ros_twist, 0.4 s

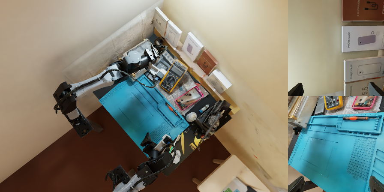R 274 -137 146, 53 58 -63, 35 -82 -46, 92. L 543 150 325, 97 -16 -20, -20 0 -98, 92. Camera 205 -138 1392, 13 16 -98, 78 -62 0

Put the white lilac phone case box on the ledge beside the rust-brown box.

finished: true
